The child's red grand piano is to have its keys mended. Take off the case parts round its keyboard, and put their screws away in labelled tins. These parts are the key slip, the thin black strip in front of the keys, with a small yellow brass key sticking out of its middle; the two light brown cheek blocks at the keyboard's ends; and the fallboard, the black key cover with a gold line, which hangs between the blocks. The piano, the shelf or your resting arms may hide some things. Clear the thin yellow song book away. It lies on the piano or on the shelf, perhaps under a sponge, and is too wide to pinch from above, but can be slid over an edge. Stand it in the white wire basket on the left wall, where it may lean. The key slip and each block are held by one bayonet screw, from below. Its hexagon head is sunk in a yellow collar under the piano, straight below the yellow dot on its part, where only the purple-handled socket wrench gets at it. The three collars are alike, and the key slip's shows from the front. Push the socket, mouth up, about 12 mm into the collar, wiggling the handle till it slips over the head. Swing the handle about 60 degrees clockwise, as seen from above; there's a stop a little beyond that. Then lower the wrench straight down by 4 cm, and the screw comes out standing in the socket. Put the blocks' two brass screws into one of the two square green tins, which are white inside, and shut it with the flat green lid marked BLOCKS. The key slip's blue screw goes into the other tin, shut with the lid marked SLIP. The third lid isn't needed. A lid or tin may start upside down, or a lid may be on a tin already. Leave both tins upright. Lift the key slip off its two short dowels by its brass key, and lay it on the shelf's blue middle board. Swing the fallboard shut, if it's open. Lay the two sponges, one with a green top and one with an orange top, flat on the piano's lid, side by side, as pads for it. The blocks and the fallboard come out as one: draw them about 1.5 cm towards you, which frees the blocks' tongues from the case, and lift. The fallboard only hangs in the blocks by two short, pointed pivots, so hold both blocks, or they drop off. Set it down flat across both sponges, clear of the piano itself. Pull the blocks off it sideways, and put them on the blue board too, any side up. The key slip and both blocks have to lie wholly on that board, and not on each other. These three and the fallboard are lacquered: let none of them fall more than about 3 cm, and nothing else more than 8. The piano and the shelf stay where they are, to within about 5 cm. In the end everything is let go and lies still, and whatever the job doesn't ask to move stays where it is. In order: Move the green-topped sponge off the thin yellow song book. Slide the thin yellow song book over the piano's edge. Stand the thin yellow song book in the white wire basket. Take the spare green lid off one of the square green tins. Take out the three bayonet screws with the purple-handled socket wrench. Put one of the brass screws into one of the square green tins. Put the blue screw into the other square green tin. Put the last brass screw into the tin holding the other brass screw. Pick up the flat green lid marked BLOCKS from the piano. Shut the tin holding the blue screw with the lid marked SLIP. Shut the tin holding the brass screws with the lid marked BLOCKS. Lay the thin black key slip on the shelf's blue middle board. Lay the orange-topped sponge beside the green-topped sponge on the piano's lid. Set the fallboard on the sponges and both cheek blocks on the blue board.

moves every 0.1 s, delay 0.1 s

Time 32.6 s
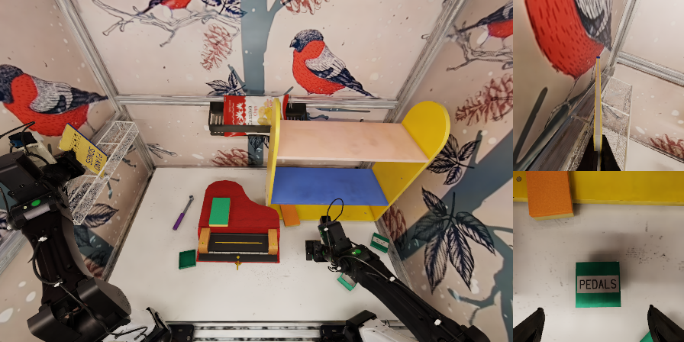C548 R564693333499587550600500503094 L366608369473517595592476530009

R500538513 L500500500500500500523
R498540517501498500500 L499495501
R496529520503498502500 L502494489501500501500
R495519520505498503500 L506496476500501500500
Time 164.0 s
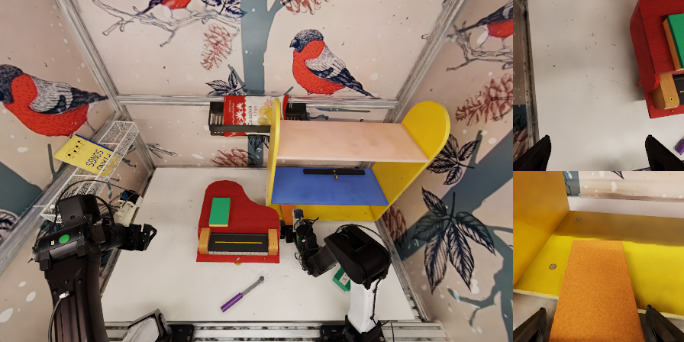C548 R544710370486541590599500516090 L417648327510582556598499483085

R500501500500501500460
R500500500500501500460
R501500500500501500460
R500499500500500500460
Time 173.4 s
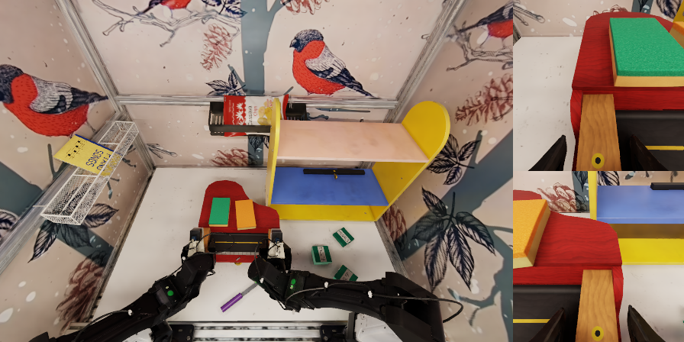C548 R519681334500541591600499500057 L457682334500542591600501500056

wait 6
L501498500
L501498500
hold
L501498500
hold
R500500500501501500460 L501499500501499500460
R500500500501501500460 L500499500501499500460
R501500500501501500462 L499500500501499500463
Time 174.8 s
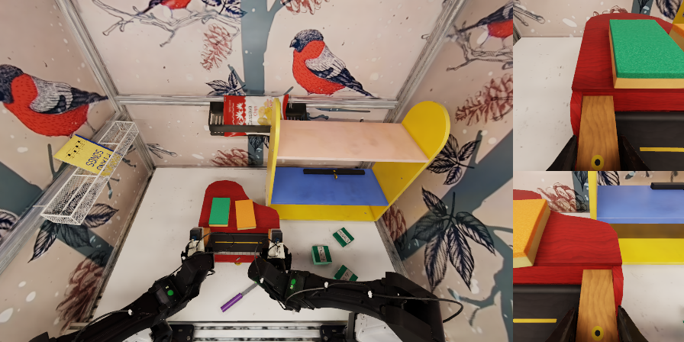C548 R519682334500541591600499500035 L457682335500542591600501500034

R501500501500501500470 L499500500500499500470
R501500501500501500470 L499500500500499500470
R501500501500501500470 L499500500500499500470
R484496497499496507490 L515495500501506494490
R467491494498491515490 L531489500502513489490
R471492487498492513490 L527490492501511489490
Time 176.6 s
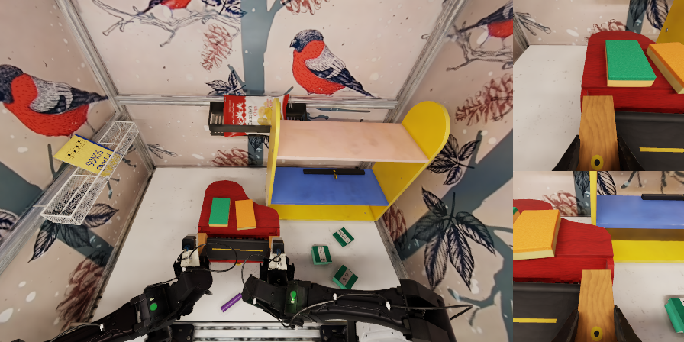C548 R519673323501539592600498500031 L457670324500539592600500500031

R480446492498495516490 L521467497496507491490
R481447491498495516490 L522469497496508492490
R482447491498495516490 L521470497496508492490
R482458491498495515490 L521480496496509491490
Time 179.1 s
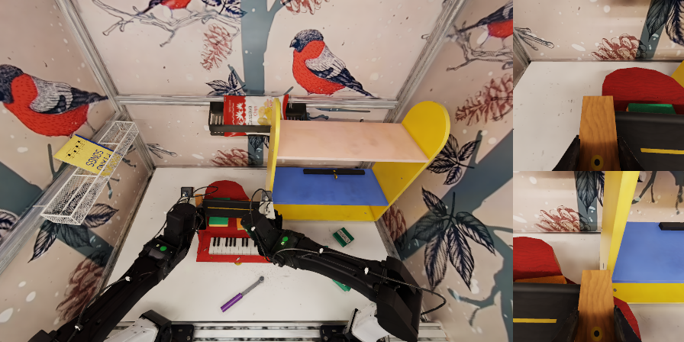C548 R512663356502544590600496499031 L450661357498544590600501502031

R465494498503488515490 L530504503505515492490
R465490497502488515490 L529494504506514491490
R465490497501488514490 L530493502505515491490
R465489496501487513490 L530493502505515491490
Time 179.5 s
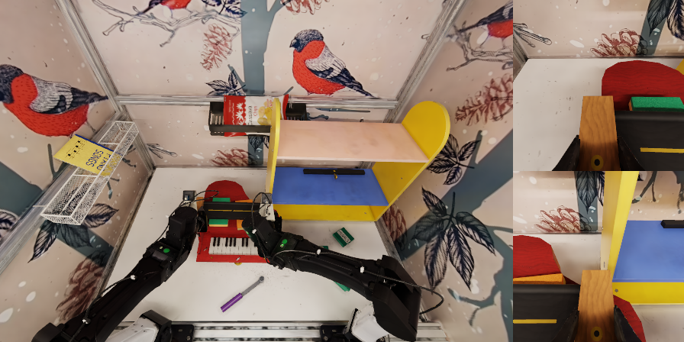C548 R512665357502542591600498499031 L450665358498544590600502501031

R465489496501487513490 L530493501504515491490
R465489496501487513490 L530493501504515492490
R466489495501488513490 L530493501504515492490
R465489495501488514490 L530493501504515492490
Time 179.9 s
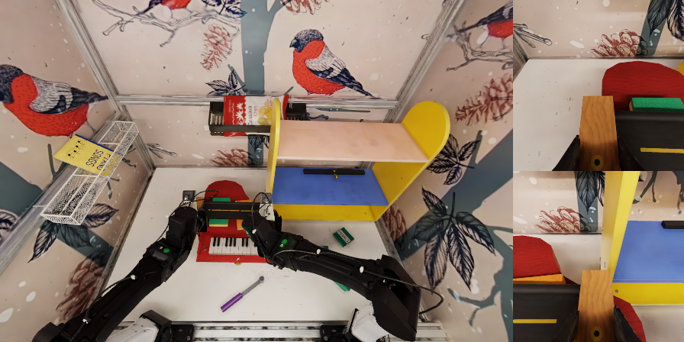C548 R512665357502542591600497499031 L450665358498544590600502501031

R484492501501495508490 L513495503505507495490
R503495508502501503490 L495498505505499498490
R508489507503501504490 L491495504506499498490
R511484504504500506490 L489492502506500498490
R514484502503499505490 L488490501506501498490
R516484501503499504490 L488488499506503498490
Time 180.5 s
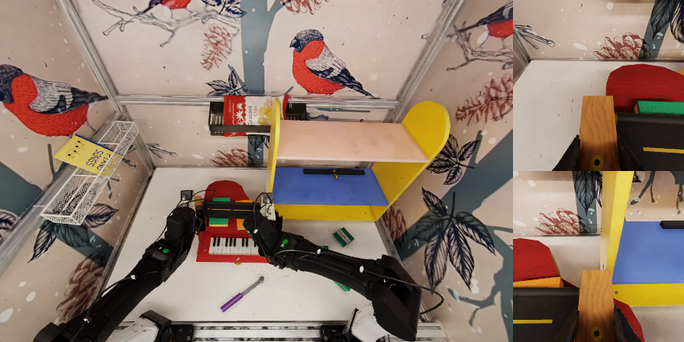C548 R513665358502541591600499498031 L448665359496542591600501504031

R514483501502498503490 L490486498504504499490
R510482499501498502490 L493487498501504500490
R506473499500497502490 L497485498499505500490
R504465499500497502490 L500480498498505500490
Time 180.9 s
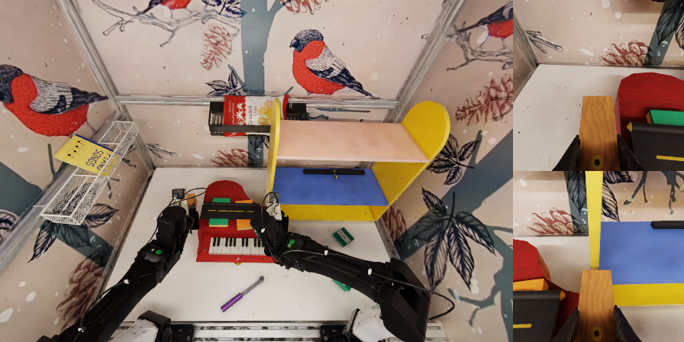C548 R518665358504541591600498497031 L443662359495539592600500506031

R502459499501497503490 L501472499499505500490
R500455500502497504490 L501471499500505500490
R500461500503497505490 L501480498500504500490
R500468500503498505490 L501490497499504500490
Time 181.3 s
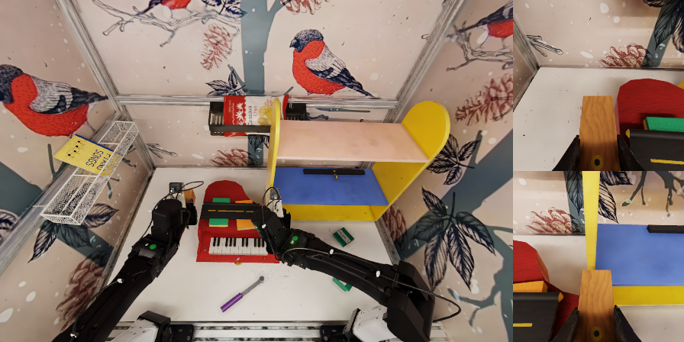C548 R519661358504543590600495498031 L442655359496541591600500504031

R499474500503498505490 L502496496499504500490
R498475501503498505490 L502495497500503500490
R498473502504498506490 L502492499502503499490
R497473502504498507490 L502491499503503499490
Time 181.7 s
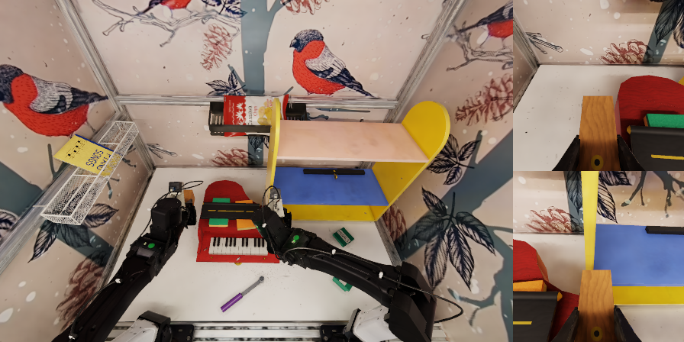C548 R519660357504544590600494498031 L442655359496544590600501503031

R498475502504498506490 L502490500503503499490
R499481501503499505490 L502492500502502499490
R499491501 L502495501
R498499501
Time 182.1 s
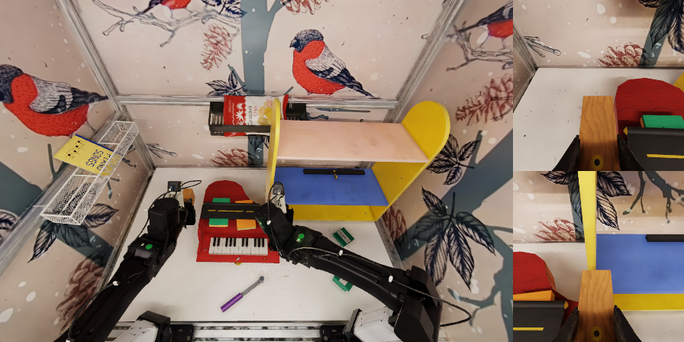C548 R519653357501541591600499499031 L442653358499542591600500501031

R498502501
R499502501
R499502501
R499502501
R499502501
R499502501
R499502500
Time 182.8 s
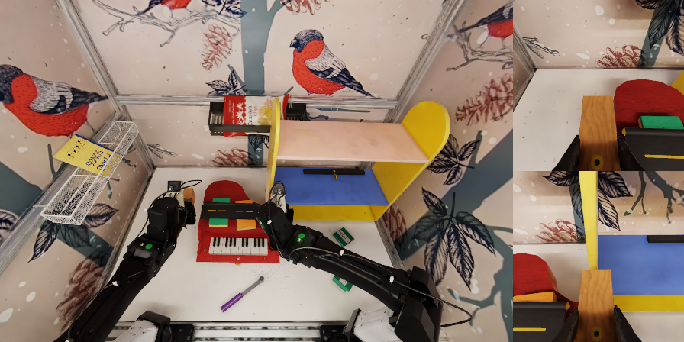C548 R519652358500541591600500500031 L443653359500542591600500501031

R500503500
R500503500
R500503500
R500503500
R500503500
R500503500
R500503500
R500502500
hold
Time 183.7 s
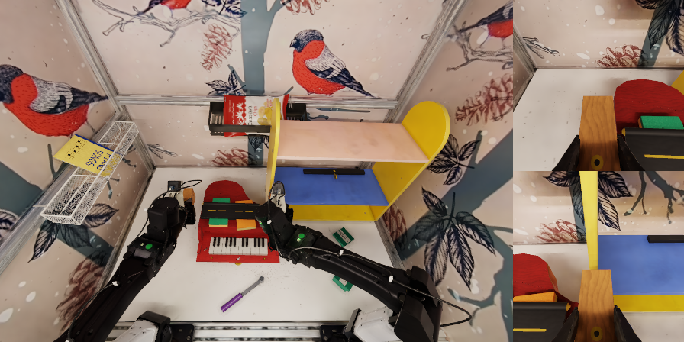C548 R519652358500541591600500500031 L443653359500542591600500501031

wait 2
R517507499499504499490
R533513498498507498490
R557515499499513498490
R573507499500516500490
R578496505503518503490
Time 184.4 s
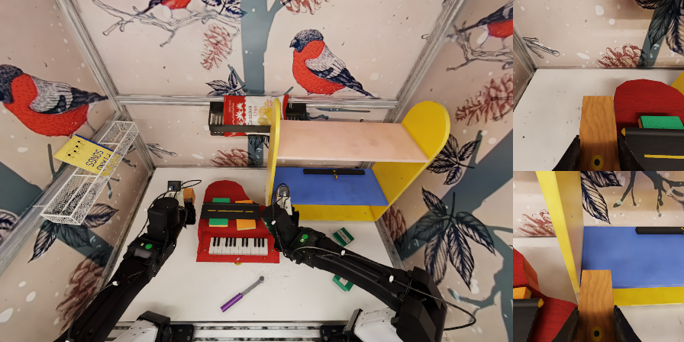C548 R529659358508544590600495493031 L443653359500542591600500501031

R577493510505518504490
R573499519504519503490
R568507525502518501490
R562502535503517502490
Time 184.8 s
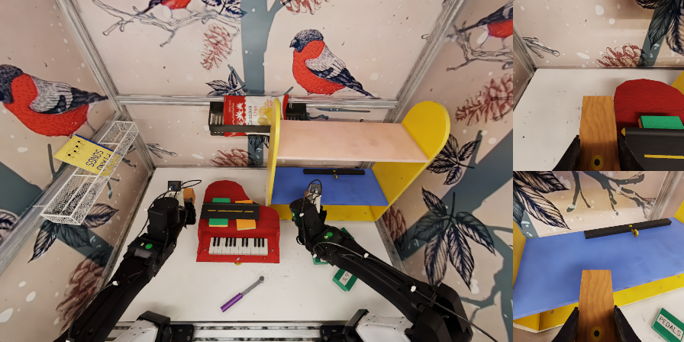C548 R552659362525542587596498473031 L443653359500542591600500501031

R557499543503515502490
R544499552503511502490
R531493560504508502490
R514496552505503502490
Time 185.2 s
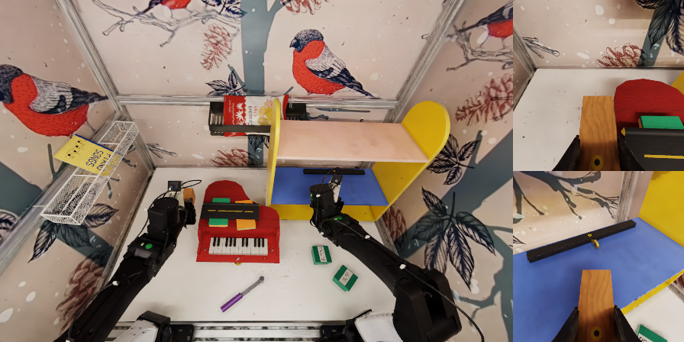C548 R575662373545542579588497452031 L443653359500542591600500501031

R505505540505500502490
R499511518503498501490
R498512506501498501490
R498505501
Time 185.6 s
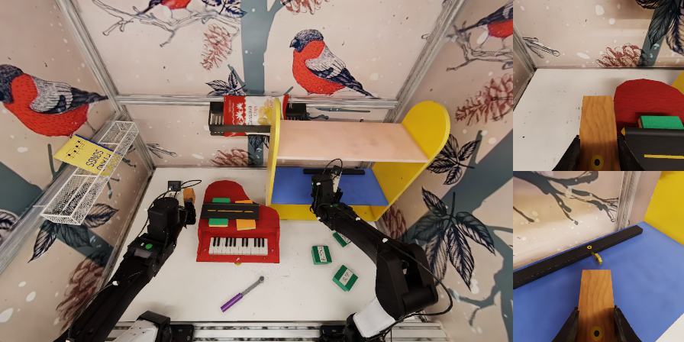C548 R580666387548541577585498448031 L443653359500542591600500501031

R499504499
R499502499
R499502499
R499502499
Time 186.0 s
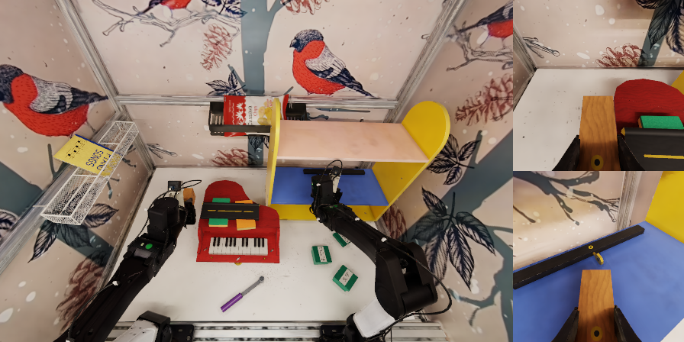C548 R580667387548541578586499448031 L443653359500542591600500501031

R499502499
hold
hold
hold
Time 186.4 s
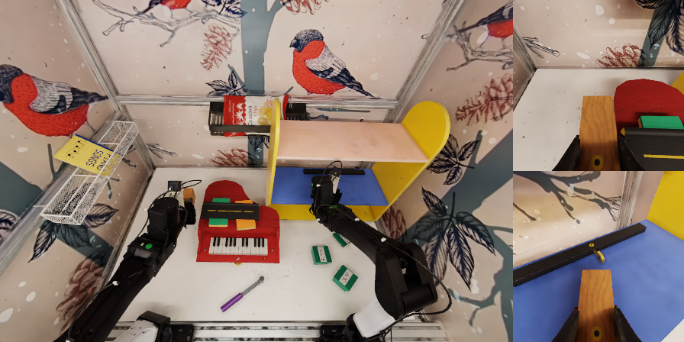C548 R580668387547541578586499449031 L443653359500542591600500501031

hold
R501498500
R501498500
R501498499
hold
R500498499
R500497500
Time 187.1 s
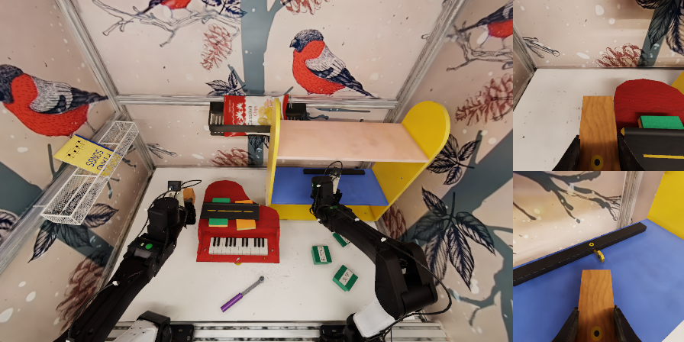C548 R580668387547542578586499449031 L443653359500542591600500501031

R500497500
R500497500
R500497500
R500497500
R500497500
R500497500
R500498500
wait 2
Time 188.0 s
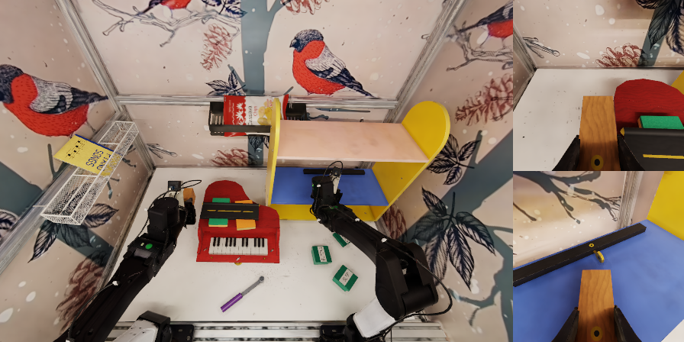C548 R580668387546541578586499449031 L443653359500542591600500501031

hold
R499500500500500500533 L510500490
R500500500500500500533 L520500480
R500500500500500500528 L534495465500502499490
L542490453501502499490
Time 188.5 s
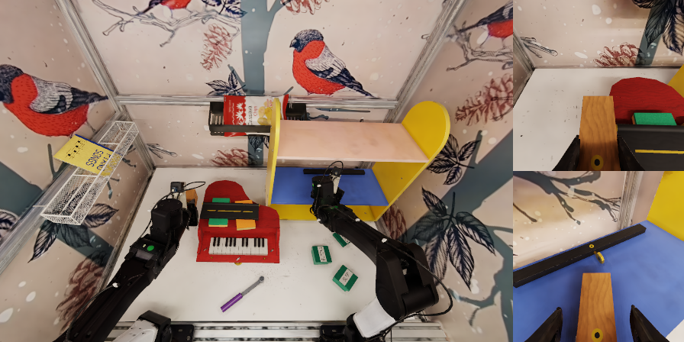C548 R580667387546541579586500449062 L447652356501542591600500498031

R493496485499501499500 L545494451499501500490
R486490471498502499500 L547500455498499502490
R483487453496500499500 L549502469497498502490
R482491441494498499500 L552498480499497502490
